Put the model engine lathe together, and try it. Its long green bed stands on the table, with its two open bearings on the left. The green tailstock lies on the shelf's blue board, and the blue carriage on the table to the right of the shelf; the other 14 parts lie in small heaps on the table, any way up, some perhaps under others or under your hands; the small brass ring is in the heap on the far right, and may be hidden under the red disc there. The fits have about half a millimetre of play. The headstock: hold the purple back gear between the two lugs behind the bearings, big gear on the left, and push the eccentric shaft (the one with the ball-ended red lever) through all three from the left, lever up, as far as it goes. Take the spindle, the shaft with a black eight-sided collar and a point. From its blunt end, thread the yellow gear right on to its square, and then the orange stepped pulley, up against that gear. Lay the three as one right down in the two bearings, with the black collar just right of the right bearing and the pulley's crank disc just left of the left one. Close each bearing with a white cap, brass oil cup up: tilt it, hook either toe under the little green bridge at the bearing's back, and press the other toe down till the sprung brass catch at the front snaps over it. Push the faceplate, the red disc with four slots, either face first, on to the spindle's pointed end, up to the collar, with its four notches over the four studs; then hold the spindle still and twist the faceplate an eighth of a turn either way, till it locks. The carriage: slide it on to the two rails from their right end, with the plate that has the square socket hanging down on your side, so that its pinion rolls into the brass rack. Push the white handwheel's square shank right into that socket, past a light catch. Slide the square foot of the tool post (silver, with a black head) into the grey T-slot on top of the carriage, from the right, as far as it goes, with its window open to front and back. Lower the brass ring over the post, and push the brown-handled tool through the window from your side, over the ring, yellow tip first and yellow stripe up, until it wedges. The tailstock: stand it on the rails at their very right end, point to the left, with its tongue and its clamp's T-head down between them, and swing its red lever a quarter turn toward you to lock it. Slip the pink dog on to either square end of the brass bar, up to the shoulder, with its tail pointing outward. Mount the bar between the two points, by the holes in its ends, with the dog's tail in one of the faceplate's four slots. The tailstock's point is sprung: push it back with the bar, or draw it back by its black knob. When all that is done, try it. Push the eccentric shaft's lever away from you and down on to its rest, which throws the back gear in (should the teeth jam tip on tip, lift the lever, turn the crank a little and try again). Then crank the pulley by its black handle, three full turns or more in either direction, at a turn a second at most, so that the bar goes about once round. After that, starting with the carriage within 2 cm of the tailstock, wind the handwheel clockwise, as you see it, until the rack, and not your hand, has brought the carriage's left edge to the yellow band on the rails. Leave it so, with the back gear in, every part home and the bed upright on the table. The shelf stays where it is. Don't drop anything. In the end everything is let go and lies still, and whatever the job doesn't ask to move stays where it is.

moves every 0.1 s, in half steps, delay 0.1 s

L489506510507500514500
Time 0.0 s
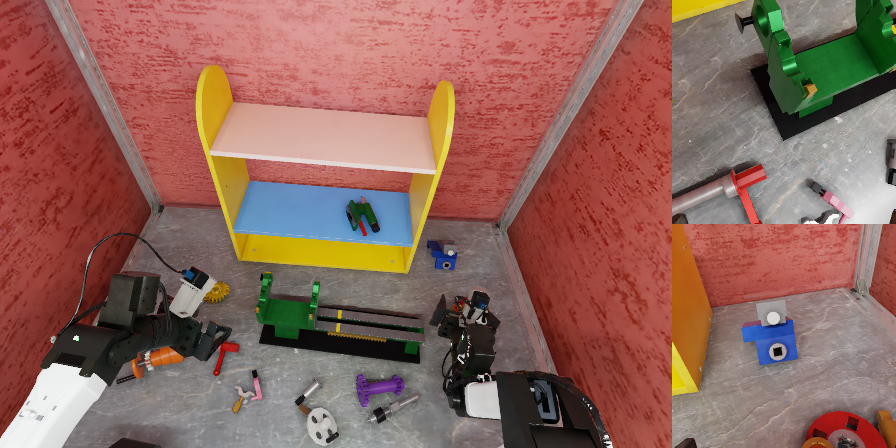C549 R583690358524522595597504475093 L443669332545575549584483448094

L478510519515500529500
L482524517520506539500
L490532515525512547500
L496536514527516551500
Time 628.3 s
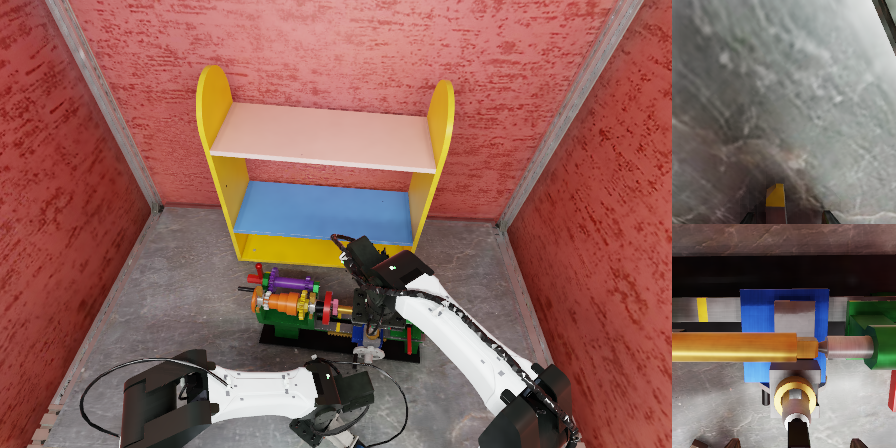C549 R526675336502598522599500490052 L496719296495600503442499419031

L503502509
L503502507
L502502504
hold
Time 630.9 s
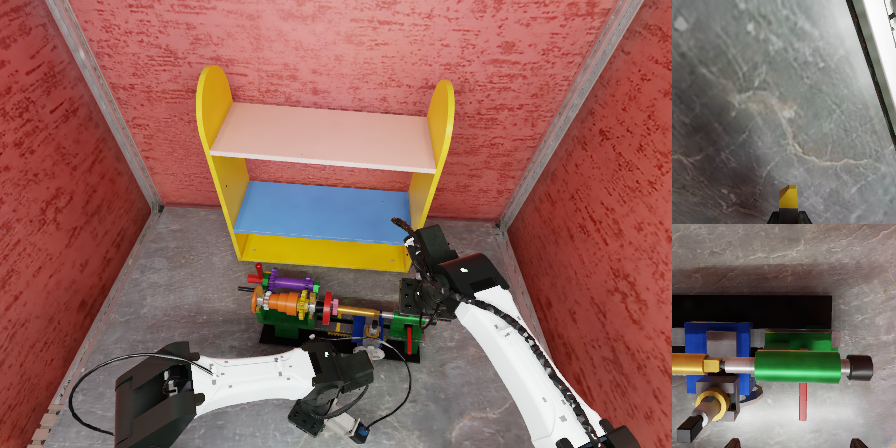C549 R549665338501594534599503488052 L495708297495599489457488411009

R545498479506526499500 L516430505480460490492
R544494469504534498500 L514426504478456490492
R513478461510528499500 L516424505479456489492
R482464458514518500500 L517428506480460490492
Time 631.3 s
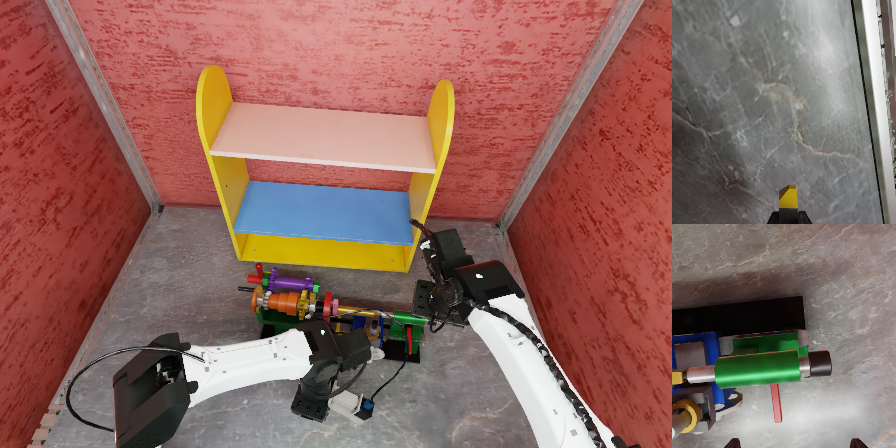C549 R555663337507593537597502475052 L497701299502598479475480405009

R455454455518508502500 L513434501482464491492
R457462463515504503500 L511442498485472493492
R462452471519506507485 L512442500487470491492
R460442474524504511485 L513440501487470491492
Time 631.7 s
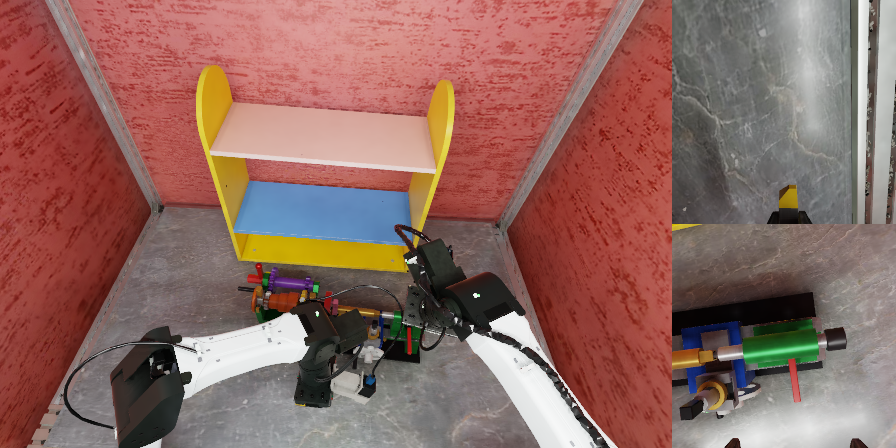C549 R547658332507590543597505476045 L498697300506596472489473404009

R448430469527500513491 L516434505485466490492
R461440475523500512500 L516438505488472490492
R468438475524504515500 L514438504485472490492
R471436474524504518500 L514436504485470490492
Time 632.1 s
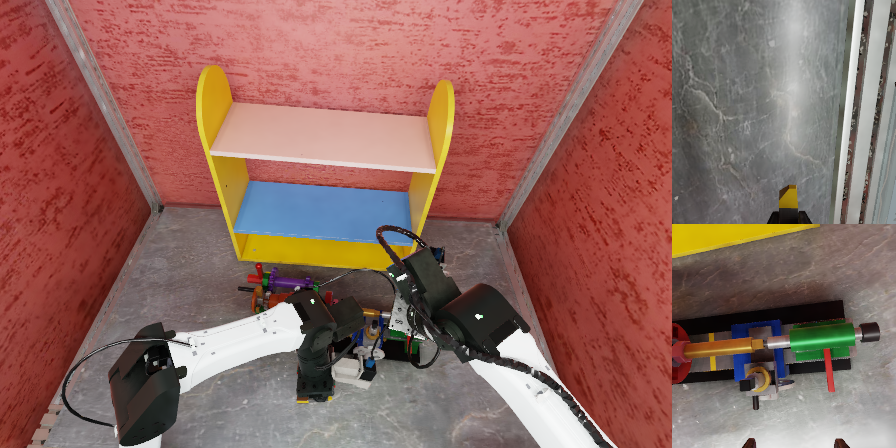C549 R539649328500584554597513480037 L499692302512594468502467405009

R461424468529500521500 L515432507483466489492
R464414463530502527500 L516430508481462488492
R471412460530504531500 L516428508480460490492
R479420465527506532500 L517428506481464488492
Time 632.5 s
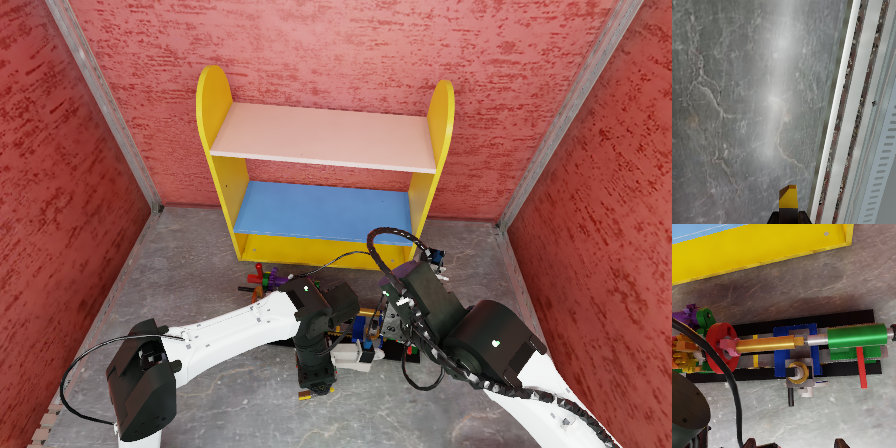C549 R530638323489576564596526486037 L500687304520591463517460410009

R481422459526508538500 L519420507480460487492
R479418455524510544500 L518416509477454488492
R469422452525514549500 L519410512474450485492
R468428453523520553500 L519404515474446485492
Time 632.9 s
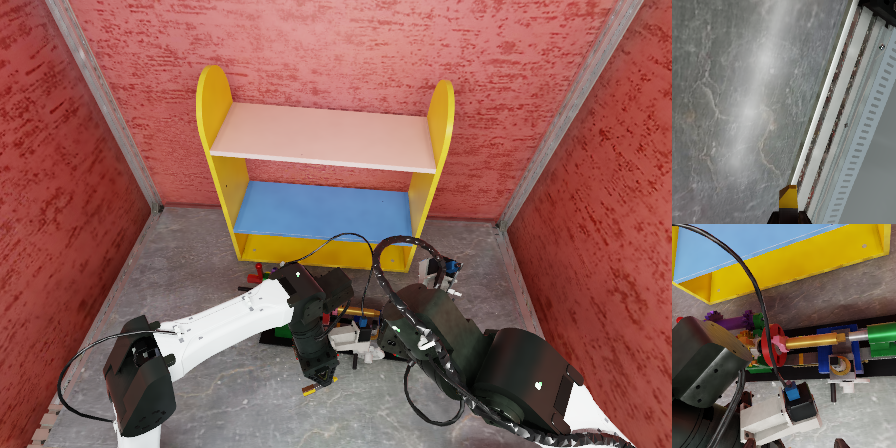C549 R525627315476565572590543491037 L502681307530586460534451420009

R454462464515514536500 L520408510476452485492
R444484476509506520500 L519412507479458484492
R433502483503498507500 L518416505482462484492
R445504489 L515428503485472486492
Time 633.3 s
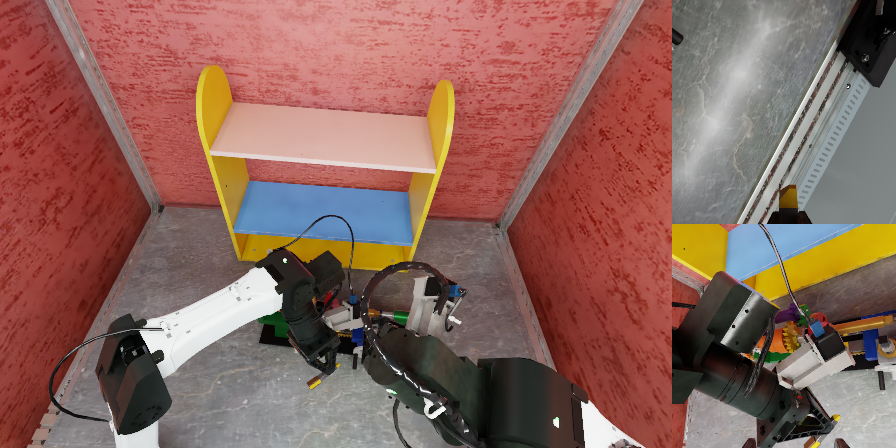C549 R515625308469560574585552493037 L503674309540581458549442435009

R469498497 L516420508486466484492
R492486502505504508500 L519412515483460482492
R502482504506504509500 L520400520481452481492
R501484503506502509500 L523394524480450480492
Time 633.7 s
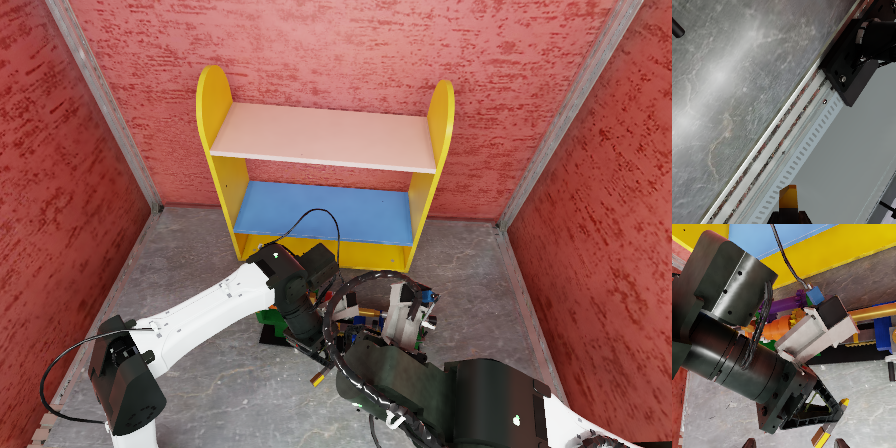C549 R511627307469561573586551494037 L504669311548577459560436451009

R501486503506502506500 L524392525479448477492
R501486503506502506500 L525394523478448479492
R502490501504502505500 L524394522478446479492
R503492499 L521394523478448479492
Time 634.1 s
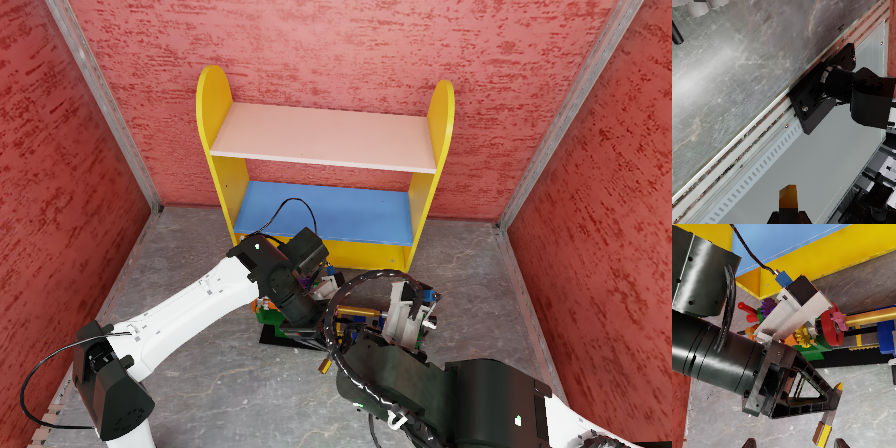C549 R511626308469559574585553494037 L505661315561571465568431475009

R503494499 L521394523477448476492
L518394524476446478492
L518398524478446479492
L515404521477448480492
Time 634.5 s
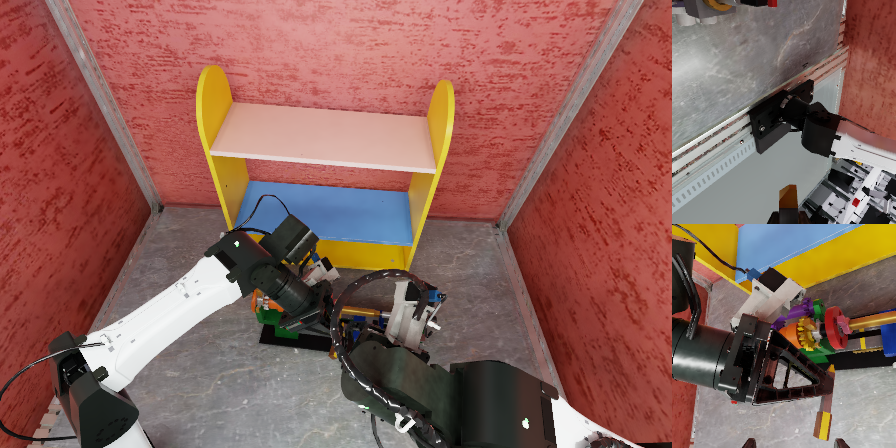C549 R512624308468558575584554494037 L507651319572565475567426502009

L513424518485462483492
L510430518486464484492
L509436520490466486492
L507434519493466486492
